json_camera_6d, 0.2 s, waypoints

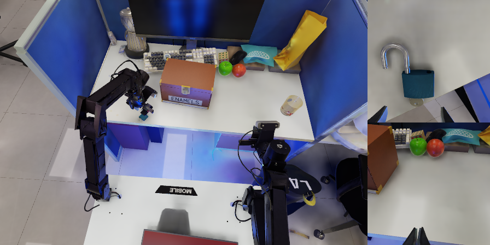R 291 24 806, -3 -67 74, 100 -1 2, 0. L -211 -56 994, -1 46 89, 82 52 -26, 49. Camera 908, 2 -48 -88
{"right": {"position": [0.291, 0.024, 0.806], "rotation": [0.005, -0.742, -0.670, 1.000, -0.014, 0.023], "gripper": 0.000}, "left": {"position": [-0.211, -0.056, 0.994], "rotation": [0.578, -0.721, 0.382, 0.816, 0.515, -0.263], "gripper": 0.049}}

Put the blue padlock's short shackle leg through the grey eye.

{"right": {"position": [0.281, 0.023, 0.805], "rotation": [0.007, -0.746, -0.666, 0.997, -0.050, 0.066], "gripper": 0.000}, "left": {"position": [-0.213, -0.052, 0.991], "rotation": [0.577, -0.711, 0.401, 0.816, 0.514, -0.263], "gripper": 0.049}}
